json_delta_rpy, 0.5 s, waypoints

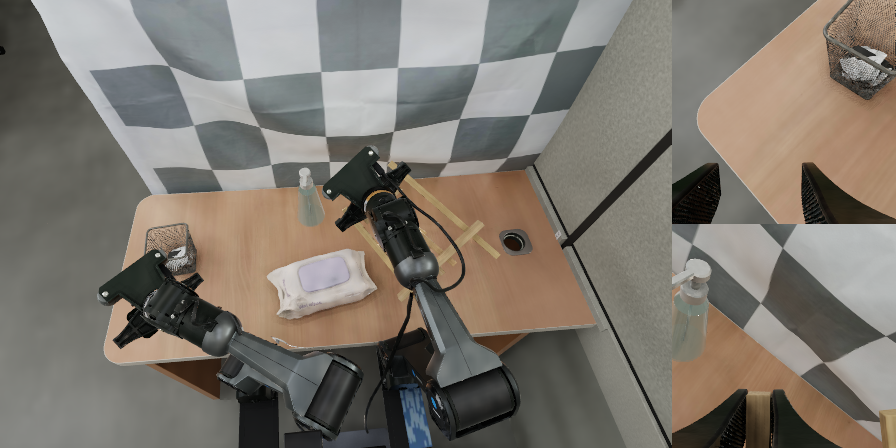R 290 -100 263, 76 10 -64, 46 -78 43, 12. L 92 309 195, 30 48 -82, 72 -68 -13, 45. Camera -186 -31 913, 52 -1 -85, -6 -100 -3

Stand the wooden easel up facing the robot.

{"right": {"position": {"x": -7.8, "y": 58.4, "z": 57.6}, "rotation": {"roll": 7.4, "pitch": -3.6, "yaw": 0.6}, "grip": 0.00}, "left": {"position": {"x": 0.9, "y": -0.5, "z": 0.0}, "rotation": {"roll": -0.3, "pitch": -0.1, "yaw": -0.2}, "grip": 0.44}}
